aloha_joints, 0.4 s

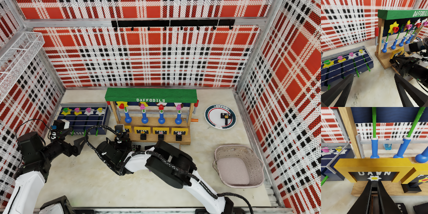R joints 66 134 83 12 62 34, 355 112 82, 95 -3 -30, -4 -100 -1, 13. L joints 23 51 24 -3 47 22, 293 289 190, 82 -45 -35, -48 -88 1, 92. Camera -130 -72 877, 64 1 -77, 0 -100 -1
[0.394, 0.892, 0.425, -0.061, 0.826, 0.391, 0.99, 1.144, 2.332, 1.455, 0.215, 1.074, 0.597, 0.14]

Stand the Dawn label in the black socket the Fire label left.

[0.394, 0.892, 0.425, -0.061, 0.826, 0.391, 1.00, 1.136, 2.353, 1.471, 0.179, 1.066, 0.628, 0.00]
